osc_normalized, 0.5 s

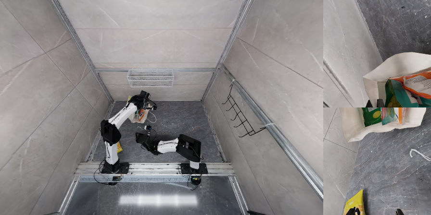R 229 139 138, 69 62 -37, 16 -63 -76, 37. L 495 95 237, 68 -1 -73, -67 38 -64, 3. Camera -118 -56 906, 64 0 -77, 0 -100 0

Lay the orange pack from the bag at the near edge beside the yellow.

[0.222, -0.090, 0.088, -0.120, -0.140, -0.088, 0.18, 0.000, 0.000, 0.000, 0.000, 0.000, 0.000, 1.00]
